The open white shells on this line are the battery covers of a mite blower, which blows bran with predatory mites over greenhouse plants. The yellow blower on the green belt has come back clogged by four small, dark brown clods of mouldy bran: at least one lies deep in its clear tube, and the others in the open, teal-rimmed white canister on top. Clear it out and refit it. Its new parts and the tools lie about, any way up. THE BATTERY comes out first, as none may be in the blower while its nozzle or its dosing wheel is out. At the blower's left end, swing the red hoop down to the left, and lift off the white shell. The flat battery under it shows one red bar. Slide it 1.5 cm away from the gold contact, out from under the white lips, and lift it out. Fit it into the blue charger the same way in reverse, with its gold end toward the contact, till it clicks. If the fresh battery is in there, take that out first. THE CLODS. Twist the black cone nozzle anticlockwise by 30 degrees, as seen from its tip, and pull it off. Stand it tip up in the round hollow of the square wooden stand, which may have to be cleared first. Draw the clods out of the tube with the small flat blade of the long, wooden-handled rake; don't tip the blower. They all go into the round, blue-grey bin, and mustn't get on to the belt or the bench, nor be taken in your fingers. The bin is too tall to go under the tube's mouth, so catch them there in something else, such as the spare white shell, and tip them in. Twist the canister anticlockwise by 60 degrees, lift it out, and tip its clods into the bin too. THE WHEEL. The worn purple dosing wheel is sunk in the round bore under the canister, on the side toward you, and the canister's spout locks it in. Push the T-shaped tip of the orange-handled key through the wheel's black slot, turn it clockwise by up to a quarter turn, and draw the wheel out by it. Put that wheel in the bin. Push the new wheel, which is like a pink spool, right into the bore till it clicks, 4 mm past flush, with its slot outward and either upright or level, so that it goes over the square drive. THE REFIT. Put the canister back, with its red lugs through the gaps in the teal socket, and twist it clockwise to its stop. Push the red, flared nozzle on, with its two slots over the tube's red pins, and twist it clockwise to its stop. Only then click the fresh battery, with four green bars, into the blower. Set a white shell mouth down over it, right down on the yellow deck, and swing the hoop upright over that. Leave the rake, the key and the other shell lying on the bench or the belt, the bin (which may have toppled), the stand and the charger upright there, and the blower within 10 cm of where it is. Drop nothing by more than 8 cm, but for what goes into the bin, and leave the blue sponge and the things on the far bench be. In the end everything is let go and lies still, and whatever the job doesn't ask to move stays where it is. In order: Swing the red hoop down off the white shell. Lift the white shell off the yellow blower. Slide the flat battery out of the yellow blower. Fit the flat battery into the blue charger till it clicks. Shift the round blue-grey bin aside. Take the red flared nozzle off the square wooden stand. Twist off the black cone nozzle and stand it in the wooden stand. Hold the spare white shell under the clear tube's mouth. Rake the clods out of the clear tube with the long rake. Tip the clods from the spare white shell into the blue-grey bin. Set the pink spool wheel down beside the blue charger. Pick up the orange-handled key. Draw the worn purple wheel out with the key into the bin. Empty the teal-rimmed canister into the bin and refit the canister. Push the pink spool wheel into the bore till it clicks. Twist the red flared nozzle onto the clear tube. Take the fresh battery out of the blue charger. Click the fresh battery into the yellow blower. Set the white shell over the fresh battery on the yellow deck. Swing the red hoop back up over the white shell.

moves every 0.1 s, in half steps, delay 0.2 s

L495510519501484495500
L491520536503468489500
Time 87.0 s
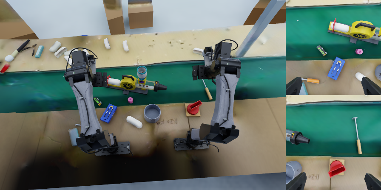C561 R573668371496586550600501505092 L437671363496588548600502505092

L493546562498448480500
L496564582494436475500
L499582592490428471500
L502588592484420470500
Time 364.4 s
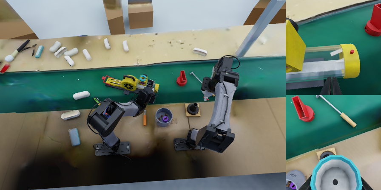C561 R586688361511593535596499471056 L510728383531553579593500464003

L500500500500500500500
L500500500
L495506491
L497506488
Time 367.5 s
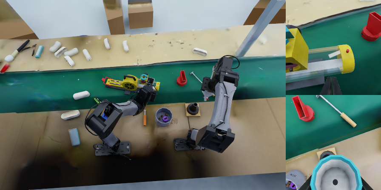C561 R586688362511593536596500472056 L510723383533551579593497463003

R377468583549458512490 L376506414450476518500
R361464591553452515490 L351500415443472518500
R352458591557448517490 L335486427444466515500
R349454593557448517490 L338476429443468511500
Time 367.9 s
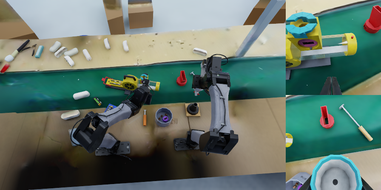C561 R570687370499587550600505492056 L499718374526562574595496470003

R347446587558450519490 L345478421444468508500
R344436587560450518490 L349480411443470506500
R343432585561452519490 L357478402443472506500
R340432583559452521490 L363472396445474505500
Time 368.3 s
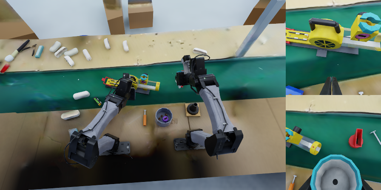C561 R547684380477574564597510523056 L473708371508575566600494495003

R335434576561450519490 L372466392448474503500
R331428569565448519490 L376464390449472500500
R340446559565446519490 L389468401455474499500
R349462551562446518490 L401476413458476497500
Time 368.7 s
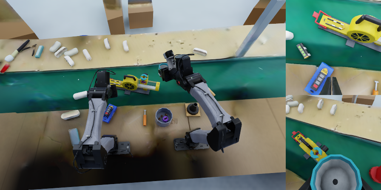C561 R522679389455556569587509549056 L446697363493585553598496520003

R385494539551456516490 L428486431466482495500
R413514529542464512490 L450488451476486496500
R451528515526478508490 L485500463483496494500
R471534510514488503490 L505510469484502493500
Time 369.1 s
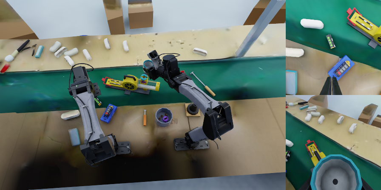C561 R502682396436541565572502569056 L426689356482590541592500539003

R483514506512492504490 L516514472486504492500
R484498505512494504490 L517514474487504494500
R484486505513494506490 L516512476489504493500
R483484506513494506490 L514510477490504495500
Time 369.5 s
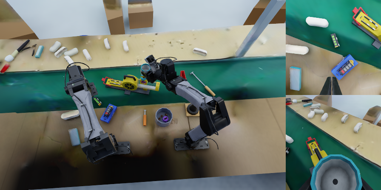C561 R500690396433540563569501572056 L424688354482591538591501542003

R484486505512494504490 L514508480490504495500
R484488505510494505490 L510506485493502497500
R488492503509496504490 L507504491
R490494503507498503490 L502502496
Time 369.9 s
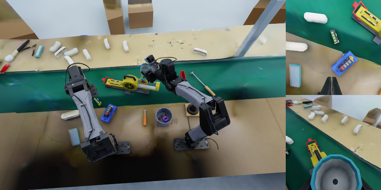C561 R499689397433538563569500573056 L425689353484592535591501540003

R495494503
R499494503
hold
hold
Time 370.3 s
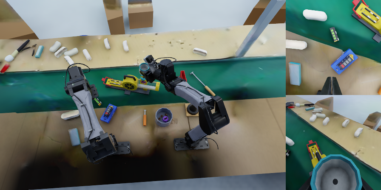C561 R498688397431535563567499574056 L426690351485593534592501540003

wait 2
R500504500496500498490
R499508498494500494490
R499512498490500492490
R496516498488500491490
R496514498487500489490
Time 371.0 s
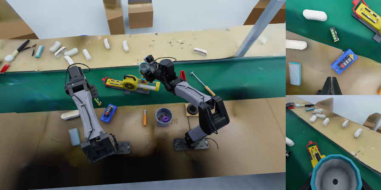C561 R498688397431535563567498574056 L426690351485593534592501540003

R495508499488500488490
R498502501492502491490
R501498502494502494490
R504502502495504496490
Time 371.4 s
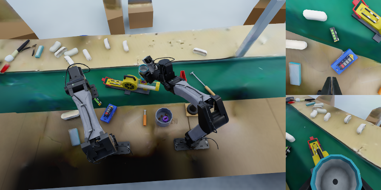C561 R497691396431540561566499575056 L426690351484593534592501540003

R503502505495504496490
R503504505497504495490
R503504505498504497490
R503506505
R503506505
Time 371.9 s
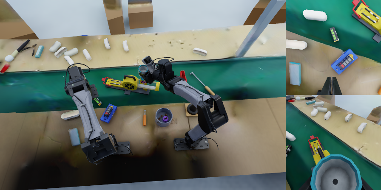C561 R496692396432542560566500575056 L426690351484593534592501540003

R503510505
R503510505
R505512504
R504512502
R504516502
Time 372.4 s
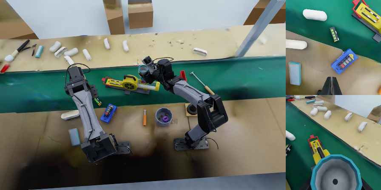C561 R496693396432542560566500575056 L426690351485593534592501540003

R505518504
R503520505
R503524505
R504528502495504496490
